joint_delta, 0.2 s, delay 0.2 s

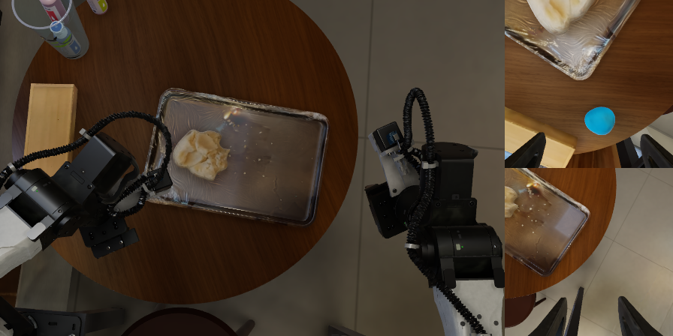R joints 6 66 58 -55 -11 -20, 269 -250 179, 43 23 -87, 48 -88 0, 48. L joints -36 79 60 -61 2 27, 209 152 121, 12 -14 -98, -89 -46 -4, 89. Camera 103 -68 1091, 19 2 -98, 8 -100 0

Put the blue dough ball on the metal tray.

R500500500500500500501 L506376357535484248494
